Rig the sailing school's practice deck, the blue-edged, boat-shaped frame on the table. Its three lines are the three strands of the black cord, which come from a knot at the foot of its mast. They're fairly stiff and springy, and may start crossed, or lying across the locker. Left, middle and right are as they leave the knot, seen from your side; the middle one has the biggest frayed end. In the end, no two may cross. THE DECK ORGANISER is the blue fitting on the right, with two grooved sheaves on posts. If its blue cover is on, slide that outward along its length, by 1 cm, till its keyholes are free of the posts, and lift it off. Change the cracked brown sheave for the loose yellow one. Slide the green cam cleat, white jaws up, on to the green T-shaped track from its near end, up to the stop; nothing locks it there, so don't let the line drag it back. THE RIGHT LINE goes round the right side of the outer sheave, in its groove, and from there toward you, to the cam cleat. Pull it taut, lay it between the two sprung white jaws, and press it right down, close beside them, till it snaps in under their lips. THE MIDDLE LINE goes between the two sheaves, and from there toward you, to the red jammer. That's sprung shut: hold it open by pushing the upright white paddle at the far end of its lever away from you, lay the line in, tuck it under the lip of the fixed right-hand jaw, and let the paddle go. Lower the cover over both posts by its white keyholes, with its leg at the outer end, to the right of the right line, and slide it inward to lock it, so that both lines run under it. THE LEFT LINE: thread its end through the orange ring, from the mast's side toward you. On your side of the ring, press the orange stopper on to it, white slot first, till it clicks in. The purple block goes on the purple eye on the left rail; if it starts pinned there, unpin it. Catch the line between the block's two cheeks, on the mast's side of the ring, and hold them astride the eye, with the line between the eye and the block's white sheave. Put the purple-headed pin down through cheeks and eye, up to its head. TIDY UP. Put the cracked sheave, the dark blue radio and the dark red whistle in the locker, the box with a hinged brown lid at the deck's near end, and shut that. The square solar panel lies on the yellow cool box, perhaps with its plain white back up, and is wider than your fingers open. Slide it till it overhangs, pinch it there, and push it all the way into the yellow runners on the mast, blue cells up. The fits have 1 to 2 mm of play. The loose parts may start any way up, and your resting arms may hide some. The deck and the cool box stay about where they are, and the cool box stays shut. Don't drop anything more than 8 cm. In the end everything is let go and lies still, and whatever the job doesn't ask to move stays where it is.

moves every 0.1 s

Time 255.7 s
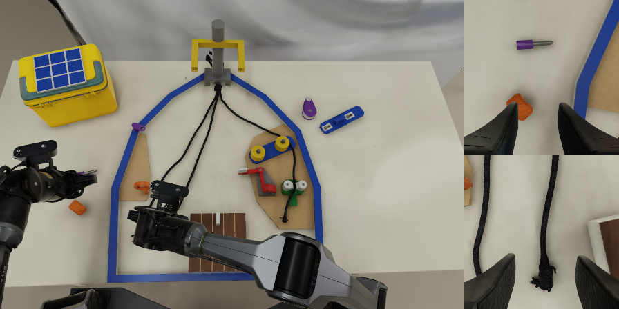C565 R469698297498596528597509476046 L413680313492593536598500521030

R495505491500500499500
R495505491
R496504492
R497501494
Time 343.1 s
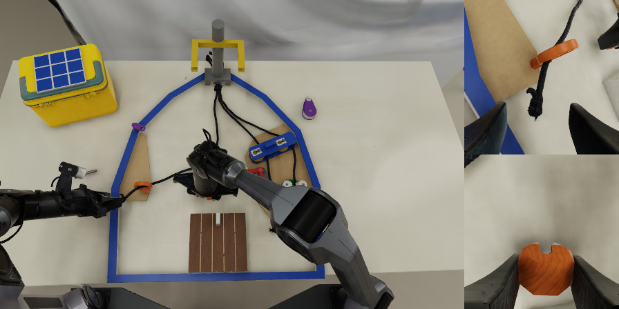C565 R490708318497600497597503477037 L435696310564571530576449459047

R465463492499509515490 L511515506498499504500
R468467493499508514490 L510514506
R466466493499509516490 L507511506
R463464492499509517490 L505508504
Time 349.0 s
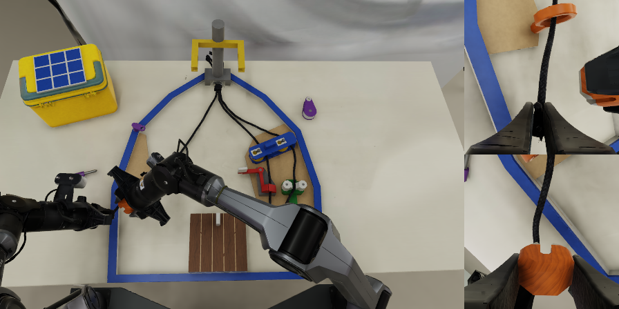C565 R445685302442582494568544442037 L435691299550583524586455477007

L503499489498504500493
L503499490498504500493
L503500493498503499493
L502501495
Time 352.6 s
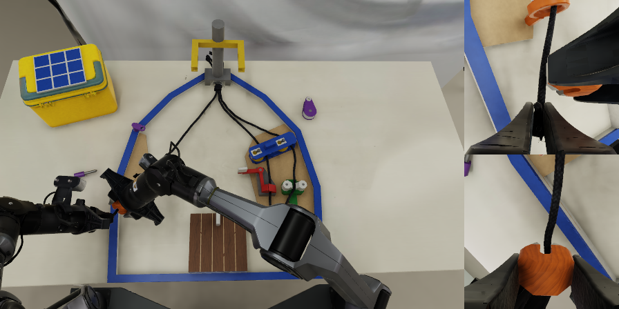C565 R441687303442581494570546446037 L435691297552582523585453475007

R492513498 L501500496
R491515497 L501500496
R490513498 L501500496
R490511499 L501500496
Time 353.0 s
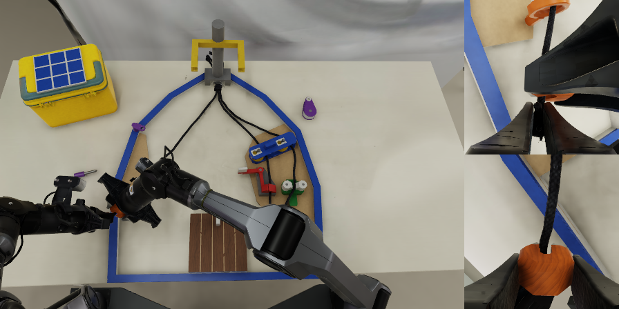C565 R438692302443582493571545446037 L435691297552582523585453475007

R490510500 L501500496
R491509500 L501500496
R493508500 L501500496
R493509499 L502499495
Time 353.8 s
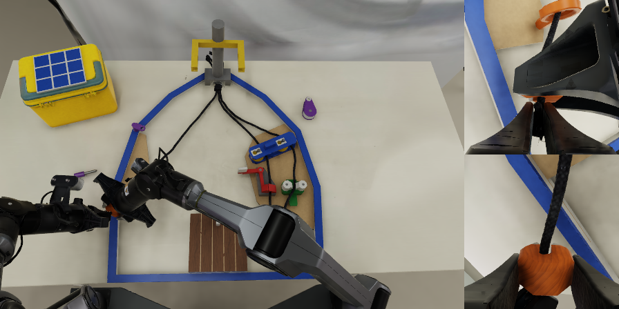C565 R435694303442581494570547446037 L433691298549584525587456477007

R497511497 L507497492498503497493
R497511497 L507497492498504497493
R497511497 L508497492498504498493
R497512497 L508497491498504498493
R497511497 L508497492498504497493
R497511497 L508497492498504497493
R498512497 L508497491498504497493
R498512497 L508497491498504497493
R498511497 L508497491498504497493
R498511497 L508497491498504497493
R498511497 L508497491498504497493
R498511497 L508497491498504497493
R498510497 L508497491498504497493
R498510498 L509497491498504497493
R498510497 L509497491498504497493
R498510497 L509497491498504497493
R499510497 L509497491498504497493
R499510497 L509497491498504497493
R499510497 L509497491498504497493
R498510497 L508497491498504497493
R498510497 L508497491498504497493
R499510497 L508497491498504497493
R503503497 L509497491498504497493
R508497497 L509497491498504497493
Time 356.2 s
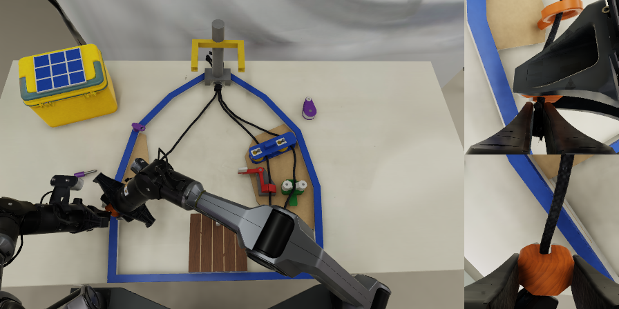C565 R434694303442581494570547446037 L433691298548584525587457477007

R508498497500499499514 L509497491498504497493
R506499497500499499514 L508496492498504497493
R504498497500499499510 L506497493498503498493
R503495499 L503499496
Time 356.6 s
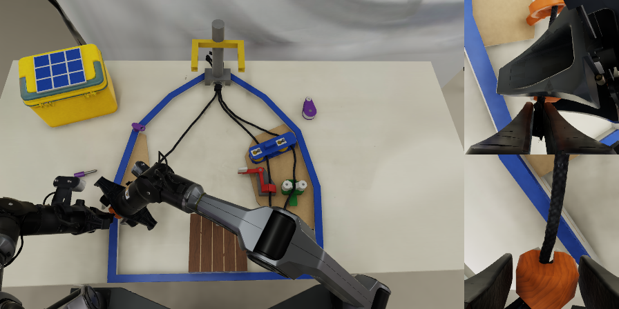C565 R435696301443582494571546447050 L435691297551583523585454476007

R503494500 L501499496
R504494501 L501499496
R507489501 L501500497
R510484501 L501500497
R511482502 L501500497
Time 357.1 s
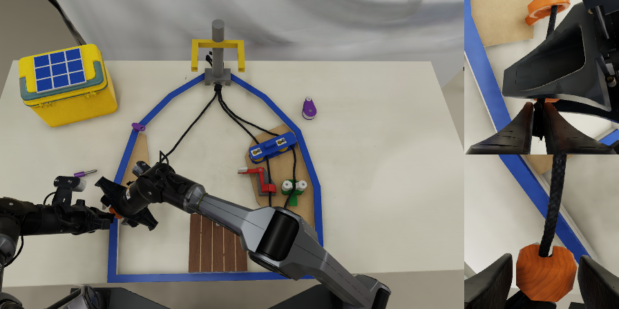C565 R436694301443582494571546447050 L435690296551583523585454475007

R510486503 L500500497
R509489502 L501500498
R509491501 L502501499
R509490500 L502501500
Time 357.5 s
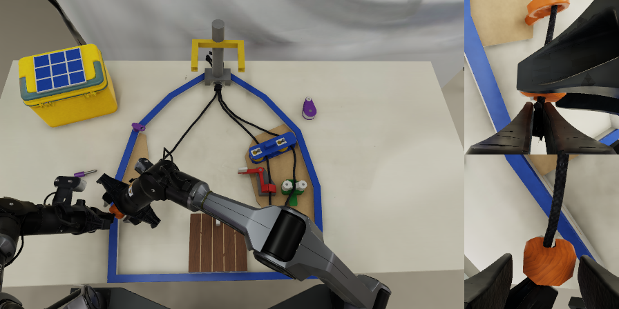C565 R438691302442582495571547447050 L436691296552583523585454475007

R510489501 L502502501
R510489501 L502502502
R509490501 L501503503
R506492501 L500502503500500500517
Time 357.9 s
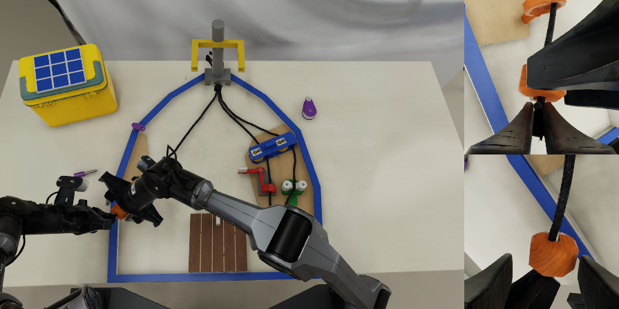C565 R440689302442582495571547448050 L436691296552583521585453475009

R505494500 L499502504500500500517
R504495500 L499502504500499501513
R504496500 L500500507
R504496500 L500499508
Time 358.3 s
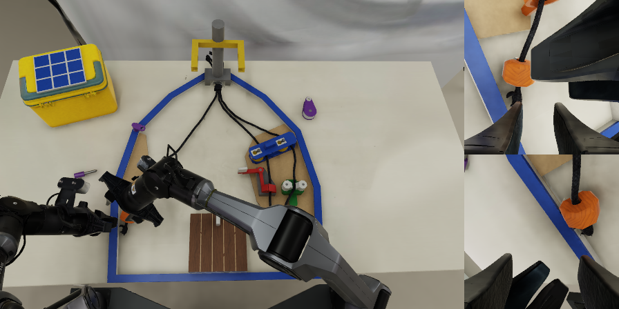C565 R440688302443582495571547448050 L436692295551584519585454473023

R504496500 L500499508502498499500
R502496501 L500499508502498499500
R501498500 L499499508502498500500
L499498507
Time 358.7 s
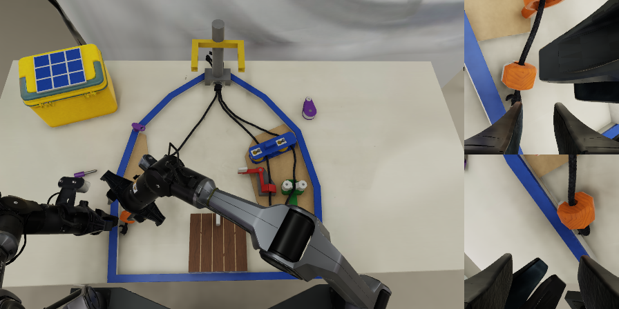C565 R441688302443582494572546447050 L436692296552583519585453474023

R499498500 L499498505
L499499503
L499499502
hold
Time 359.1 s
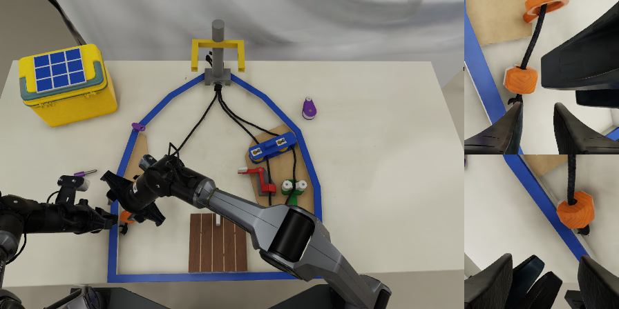C565 R441688302443582494572545447050 L436692296551583521585454474023

hold
hold
hold
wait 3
R507501513503502499500 L492492502502500503500
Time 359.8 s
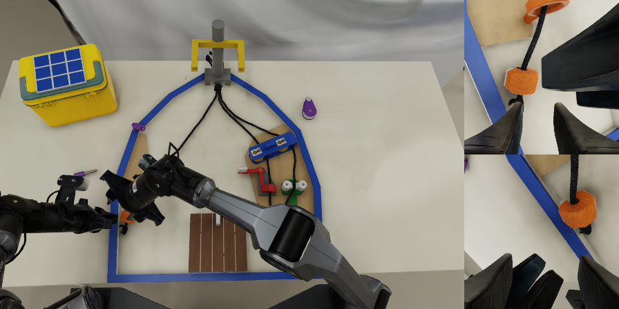C565 R441687302443582494572546447050 L436691297551583521585454474023

R514501527507504498500 L483483504505500506500
R519501539510505497500 L477476505507501509500
R516502533509504498500 L483481501505502508500
R517504534509504497500 L483488505504506507506
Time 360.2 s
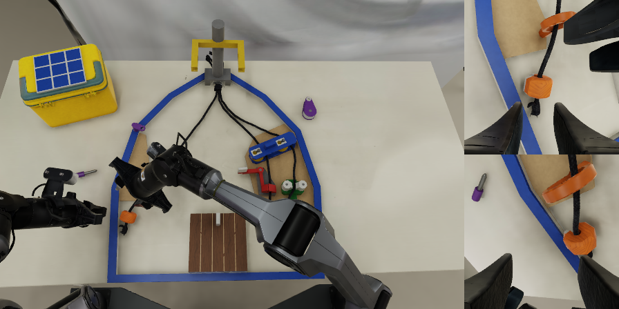C565 R445687312444583502570548447050 L430686300545585527588463471025

R519506535510504497500 L482493510505509506506
R523507539512504496500 L478494515506512506500
R519507532510503497500 L483497510504510505500
R520506532511503497505 L484500510503511505500
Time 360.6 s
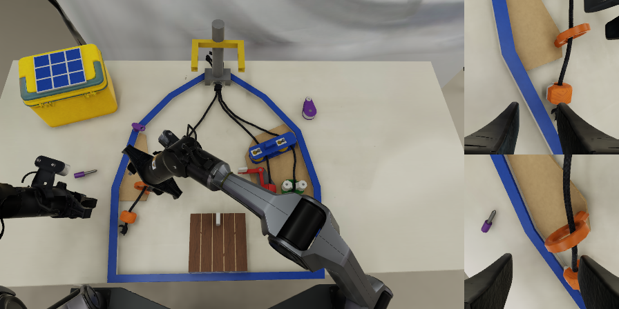C565 R451688322447584511569551449051 L424683305542586528587471461029

R521506534511503496505 L482502512503512505500
R525505539513503495500 L479503516504513505500
R520504531510502496500 L484502511503510504500
R522504531510502496500 L484504511504511504507
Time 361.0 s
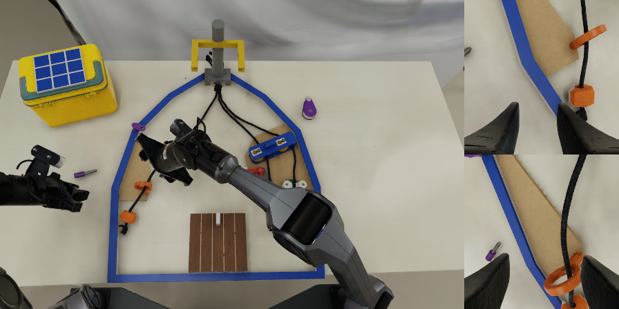C565 R458689332450584521569553451055 L418684310541587527583476450030

R524504532511502496500 L481506513504512504507
R528504536512502495500 L478507517505514505500
R522503529510502496500 L482506512503511504500
R524503529510502495500 L482507512504511504500
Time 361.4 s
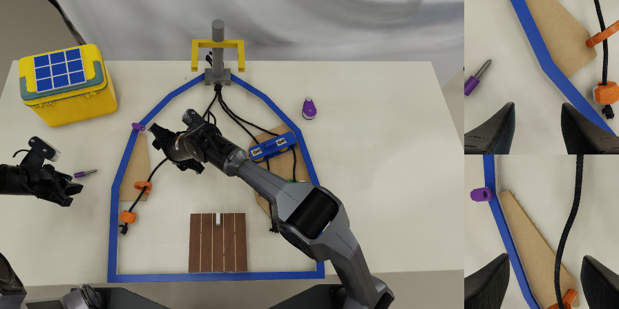C565 R465690341454584530570554454055 L413686316541587527577482439035

R526502530511501495500 L480509513504511505500
R530502534512501494500 L478511516505513505500
R524501527510501495500 L482509512504510505500
R525501527511500495506 L481511512504511505500
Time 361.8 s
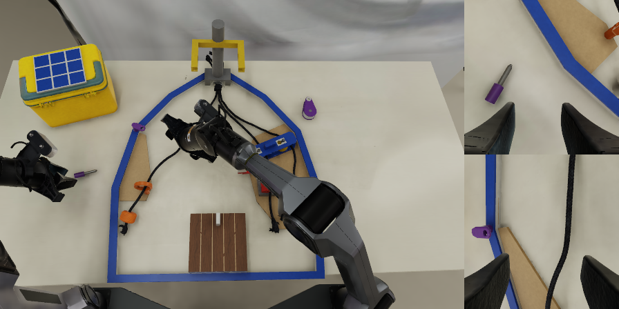C565 R473691350459583538572555457056 L407689321541587526570488430035

R528501527511500494506 L480513513504512505500
R532501531512500494500 L477516516505513506500
R526500525510500495500 L481512511504510505500
R527500524510500494500 L485516510504509504500
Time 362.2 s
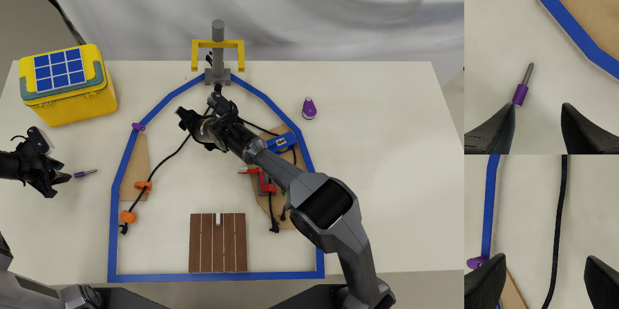C565 R482691359464581546574555461060 L401694326541588525562494422035

R529499525511499493500 L487521511503509504500
R534499528512499492500 L487526513504510504500
R527499522510499494500 L490520510503508504500
R528499521509498494500 L494510505502505503500
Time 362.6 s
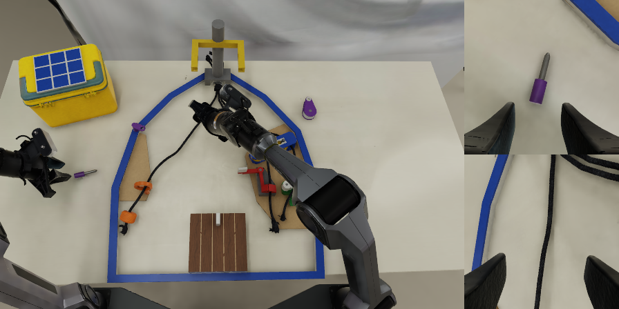C565 R491691366469579553577554465060 L398701329540588524555498417035

R529498521510497493500 L497502502
R535498525511497492500
R528498520509498493500
R529498518509497492506
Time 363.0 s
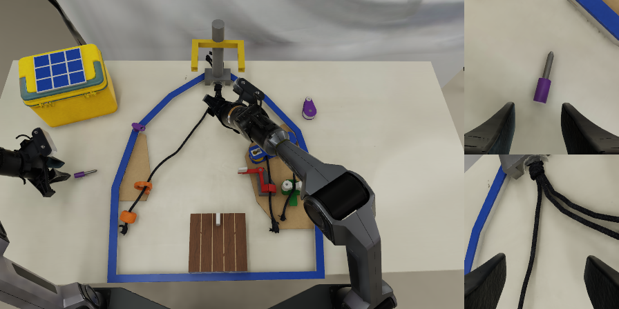C565 R501690373473576559580552470060 L397701330540588525555499416035

R531498518510497491506
R536498520511496490500
R528498516509497493500
R529498515508496493500
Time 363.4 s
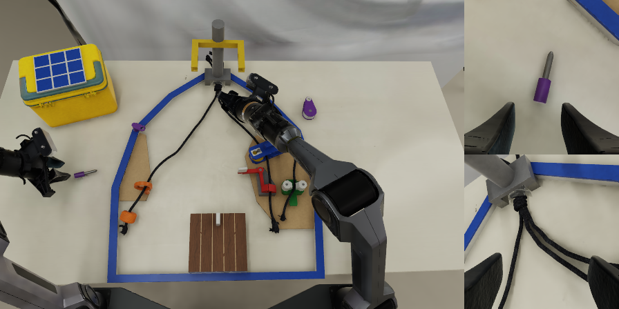C565 R512690379479573566585547475066 L397701330540588525554499416035

R531498514509495492500
R537498516510494490500
R528498512508495491500
R529498510507494491500
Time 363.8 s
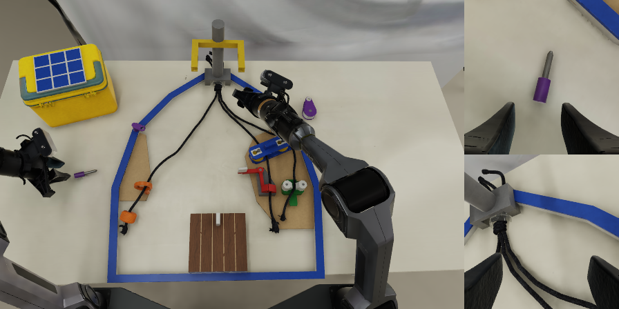C565 R524689384483569570589541481066 L397701330539589524554499416035

R531499509507493490500
R538499510508492489500
R529500508507494491500
R529501505506492490500
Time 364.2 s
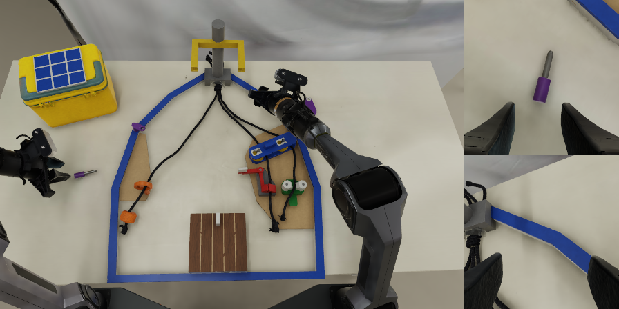C565 R534689387486566574593534487066 L397701330539589524554499416035

R531502502506491490500
R537502502506490488500
R528502501505491491500
R527504498504490490500
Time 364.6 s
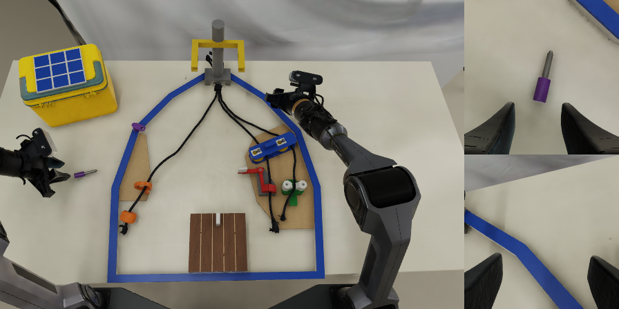C565 R546690388488564576597525495066 L397701330539589524554499416035

R528505494504488490500
R535507492504486488500
R525506493503489491500
R523508489501488491500
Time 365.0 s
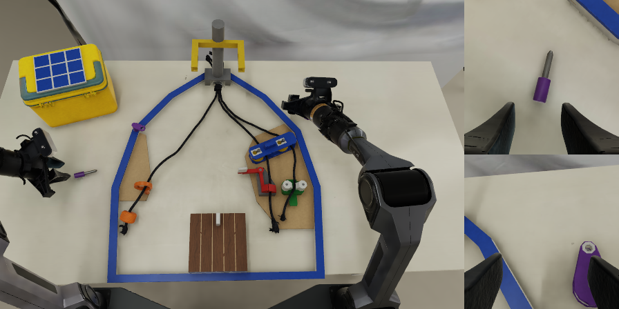C565 R558691387487562577599514505066 L397701330539589524554499416035

R520510485500487492500
R521512483500486492500
R518512484500488493500
R512512487499489495500
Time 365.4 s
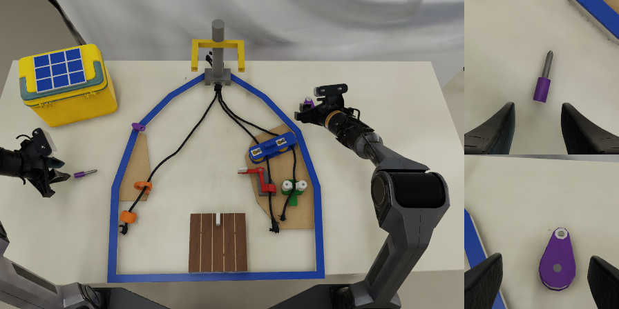C565 R567694384484563576599506515066 L397701330539589524554499416035

R506512489499489496500
R503513490499490497500
R501514490498492498500
R500514491498493499500
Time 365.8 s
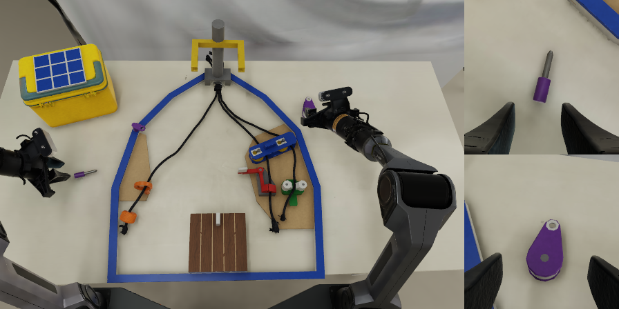C565 R571695382481564575597502523066 L397701330539589524554499416035

R500515491498493499500
R499516491497493499500
R499517491497494499500
R499517492497494499500
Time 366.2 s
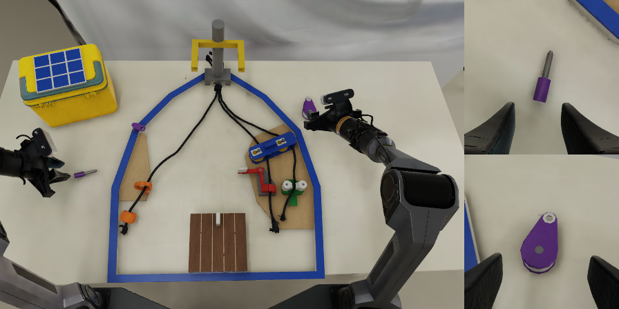C565 R573697381480564574596500527066 L397701330539589524554499416035

R497515493497495500500
R495512494498496500500
R494511494498496501500
R494510494498497501500
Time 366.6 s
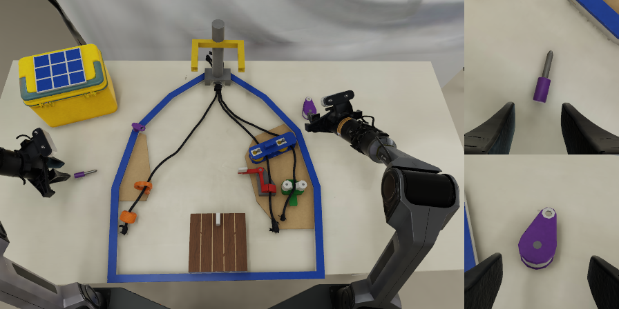C565 R573698380479565573596499529066 L397701330539589524554499416035

R494509495498497502500
R494510495498498501500
R495508496
R497506497
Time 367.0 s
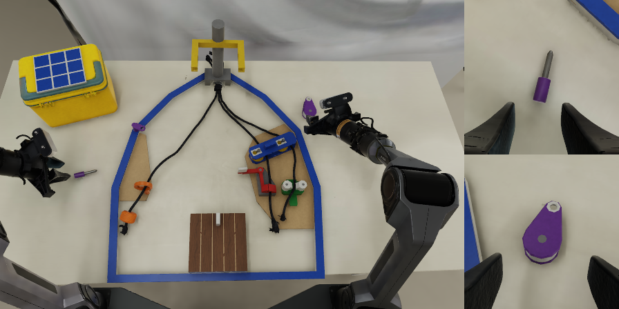C565 R572700379478566572595500530066 L397701330539589524554499416035

R497502499
R497500500
hold
hold
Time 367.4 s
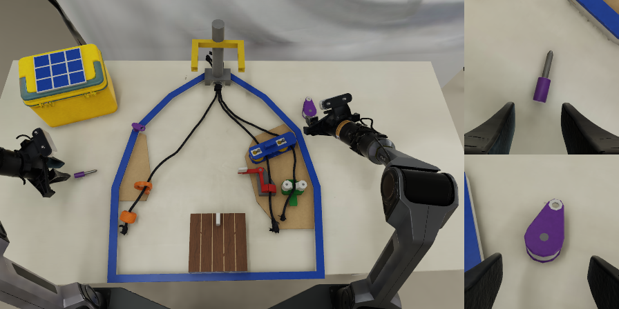C565 R572701379477566572595500531066 L397701330539589524554499416035

hold
hold
hold
hold
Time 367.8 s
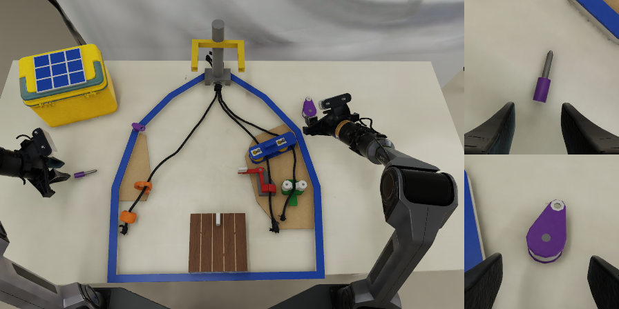C565 R572700379477566572595500531066 L397701330539589524554499416035

hold
R498508508 L507510502
R496514515 L512518504
R497514517 L513520503
R497511517 L512520503
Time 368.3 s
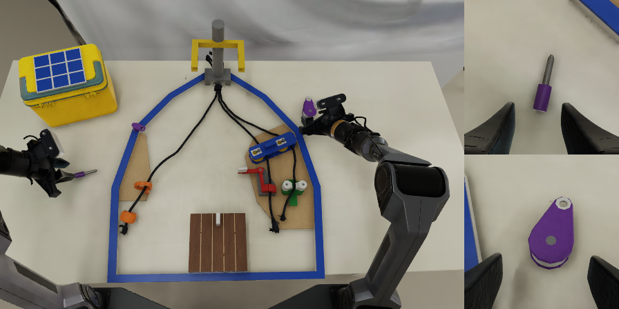C565 R570705382476566571595501531066 L399705331538589525553501415035

R499509516 L510519502
R499508516 L509517502
R500507514 L508516502
R501505511 L508514501499499497500
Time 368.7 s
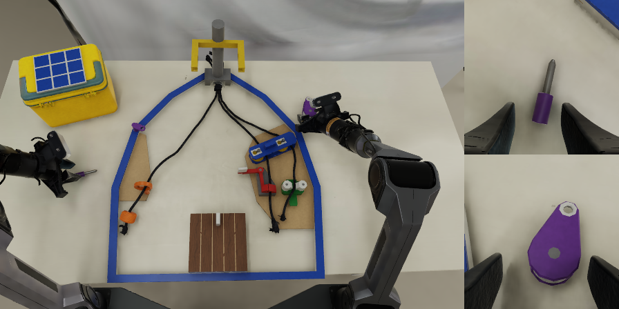C565 R568709385475566571595501532066 L401709332538589525553501415035

R503503509 L507511500499499497500
R503502509 L506511499
R503503509 L504511499
R503501507 L504513498
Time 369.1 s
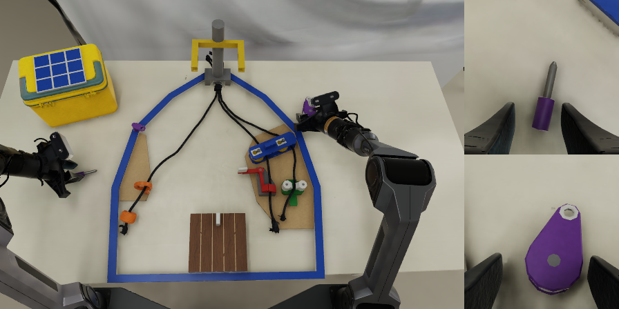C565 R568710387475566571595501532066 L402711333538589525553501415035

R503500505 L504513498
R504499504500502499460 L504511498
R504498504500502499460 L504508498
R504498503500502499460 L504506498
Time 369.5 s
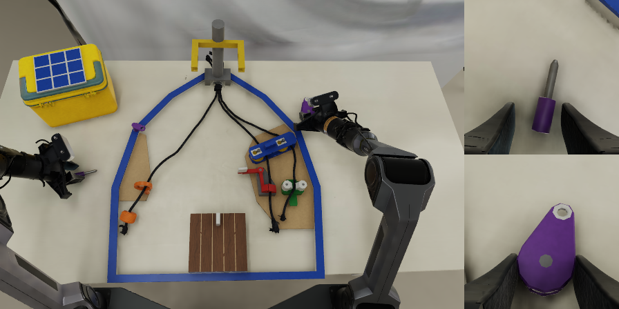C565 R568710387476566571595501531042 L402712333538589525553501415035

R504498503500502499460 L504505498
R503499503500501499460 L504505498
R502499502500501500460 L503504498
L502503498
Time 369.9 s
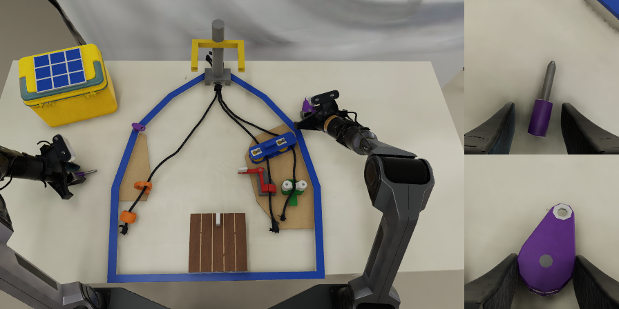C565 R569710388477566571595500530042 L402713332539589525554500416035

hold
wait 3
L499502500
L499504500
L499503500
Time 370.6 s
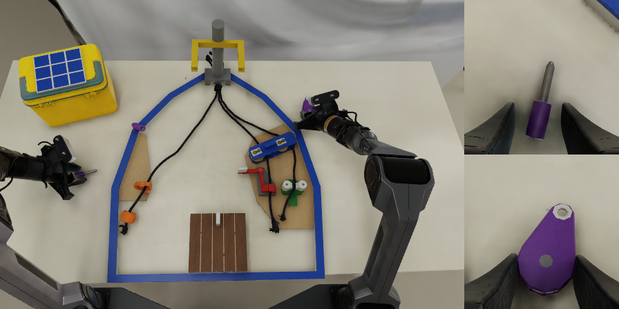C565 R569710388477566571595501530042 L403714332540588525553499415035

L499503500
L499502499
L499502499
L499503499
L499503499
L499502499
L499502499
L499502499
L499502499
L500502499
L500502499
hold
L501500499
L501498499
L501498499499500500492
L500498499500500500492
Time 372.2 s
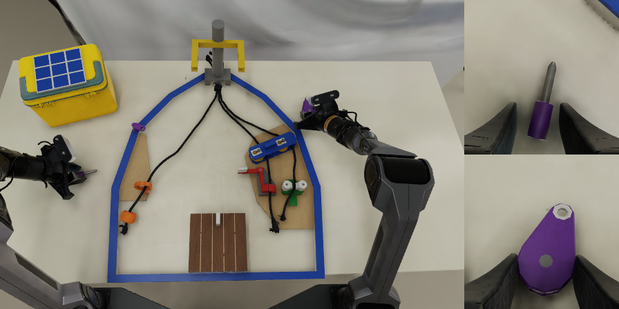C565 R569710388477566571595501530042 L403714332540588525554500416032

L500499499500500500485
L501499498499500500485
L501498498499501500486
L502498497499501500489
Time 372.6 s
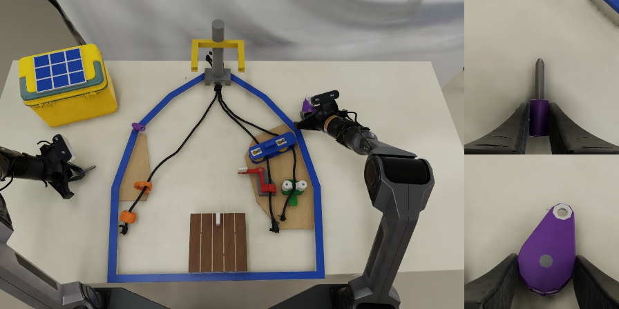C565 R569710388477566571595501530042 L402714333539588526555501416014

L502499497499501500491
L502499497499501500495
L502499498499501500495
L502499498499501500495
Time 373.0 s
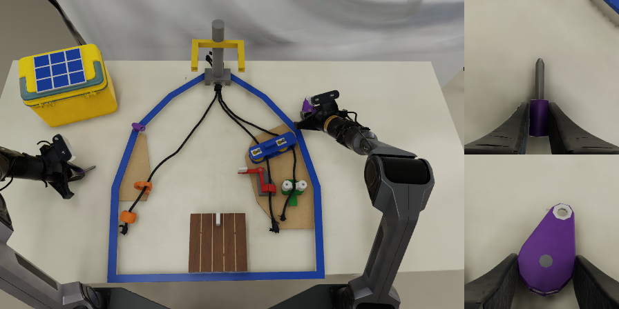C565 R569710388477566571595501530042 L402714333539588526555500416013

L502499498
L502499499
hold
hold
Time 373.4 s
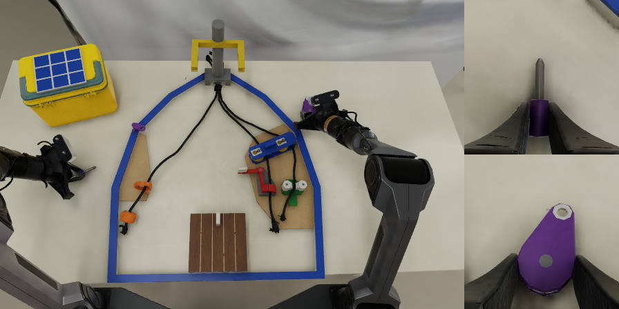C565 R569710388477566571595501530042 L403714332539589525554499416013

hold
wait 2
R492488499500498500490 L502487504499494497490
R483476499501496500490 L505475507497488495490
R470474497501493500490 L505474510496484494490
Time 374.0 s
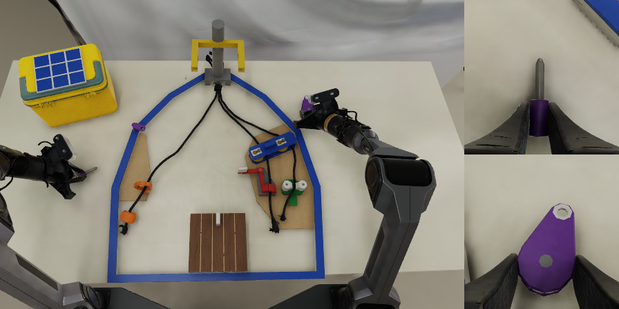C565 R567707388476566571595501532042 L405712331541588522559493419013

R460478496501491499490 L503477515497483495490
R455485494500490499490 L501481517498483495490
R465491494500493500490 L499485516500487497490
R466492493501493500490 L499485517500487496490
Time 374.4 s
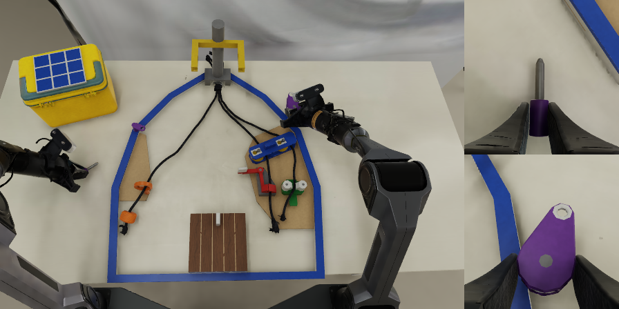C565 R554702386469566568591501541042 L407709332542588522569485429013

R465491492501492500490 L500484519500486496490
R458491489500491500490 L502484520499484495490
R465494489500492500490 L501485518501486496490
R464496487500492500490 L501486518501486495490
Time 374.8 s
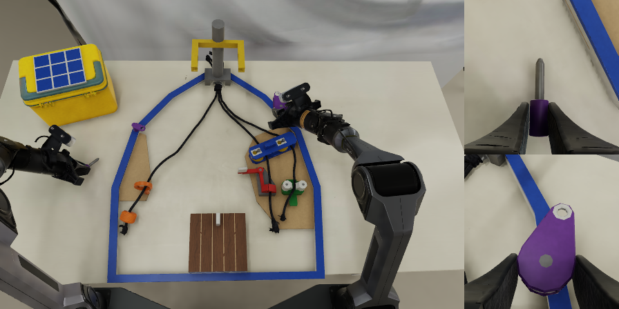C565 R544700384464565566588500548042 L408708334543587523576479438013

R463496485500491500490 L501485519500485495490
R458495482499490500490 L502484520499484494490
R466496485499492500490 L501485518500486495490
R465496483499491500490 L501486518500486495490
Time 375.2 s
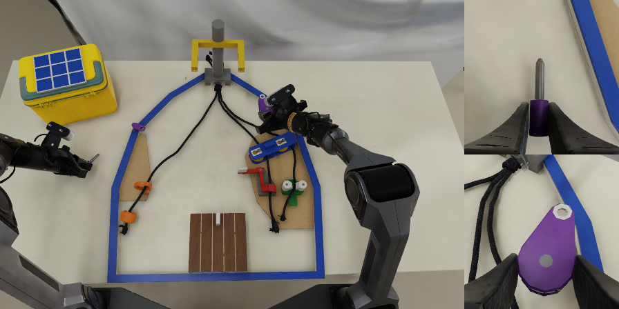C565 R532698380458565563583499557042 L410706336544586524582472451013

R463497481499491500490 L502486518500485495490
R458496478499490501490 L503485519499484494490
R466497481499491501490 L501486518500487495490
R466497479499491501490 L501485519500487495490
